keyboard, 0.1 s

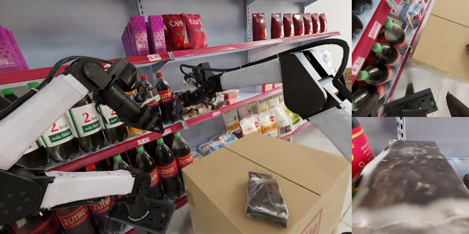R 35 155 707, -43 37 82, 88 0 47, 72. L -116 168 446, 36 82 44, 77 0 -63, 92. Camera 827, -6 30 95, 98 18 0

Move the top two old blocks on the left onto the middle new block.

R> d1 r1 x41
